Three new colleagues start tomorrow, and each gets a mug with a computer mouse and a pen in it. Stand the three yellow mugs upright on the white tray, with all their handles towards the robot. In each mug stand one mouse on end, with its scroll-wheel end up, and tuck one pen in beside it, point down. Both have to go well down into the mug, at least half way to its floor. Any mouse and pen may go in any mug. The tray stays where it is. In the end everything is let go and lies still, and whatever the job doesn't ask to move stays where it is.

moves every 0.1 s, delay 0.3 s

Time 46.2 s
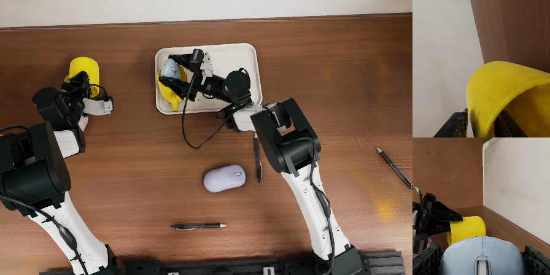C569 R476692370407480530530502595062 L421705375508529595475593474011

R500503500 L500510494497499499491
L500510494497500499491
L500510494497500499491
L500509494497500499491
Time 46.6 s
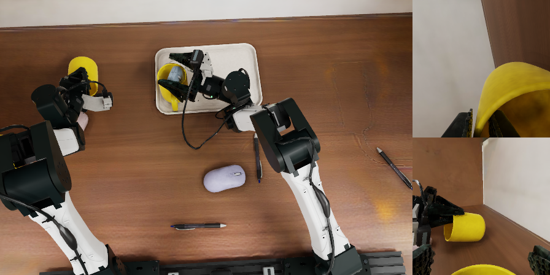C569 R476693370407481530530502595074 L421705376508528596475593474010

L501509494497500499491
L502509495
L502508496
L501508497
L501508497
L501508497
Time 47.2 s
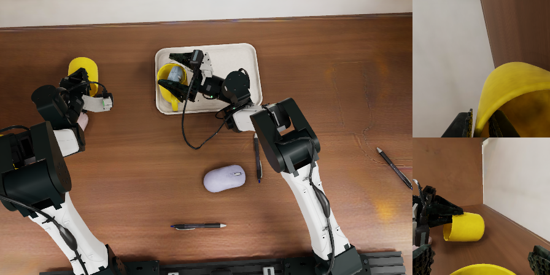C569 R476693370407481530530502595074 L421705375508529595475593474010

L502508497
L501507498
L501507498
L501507498
L501507497
L501508497
L501507498
L502508498
L501507498
L501508498
L501508498
L501501498499500500491
L501494498500500500491
R506499497 L500487499
R512498495 L499480501502500500491
R521499490498501500500 L499474504502500499491
R529497488497501500500 L500467506501500497491
R531491486490504499500 L501458510500500493491
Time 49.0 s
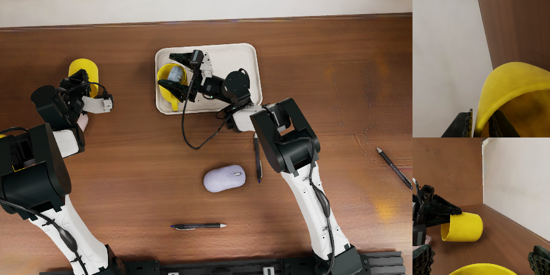C569 R476693370407481531531502595074 L421704374508531595475593472010

R530482485484507498500 L501449514500500490491
R525471486482509499513 L505441520502500489491
R522460490484512500514 L510434524503501489491
R522459493484514500507 L516427528505502489491
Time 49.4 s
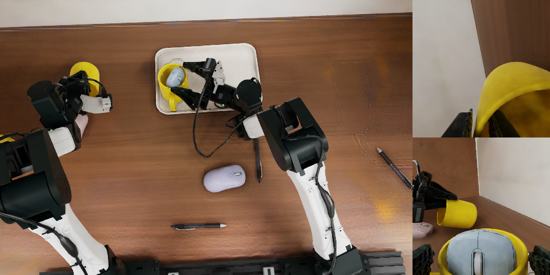C569 R486700365407490537535513593074 L422703372510542590483590460010

R516466498491511501500 L515429527510502493491
R510472501498508503500 L512431526515503498491
R506480502501505503500 L506432525518503501491
R505484500500504502500 L504432525519503502491
